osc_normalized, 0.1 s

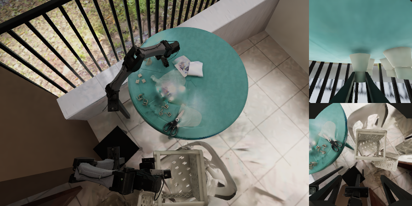R 275 -268 314, 44 3 -90, 3 -100 -2, 92. L 360 557 64, -26 56 -79, -88 -47 -5, 24. Camera 279 -166 1180, 2 27 -96, 100 -7 0

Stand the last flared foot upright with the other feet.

[0.000, 0.000, 0.000, 0.000, 0.000, 0.000, -1.00, -0.001, 0.003, 0.000, 0.000, -0.005, 0.002, 1.00]
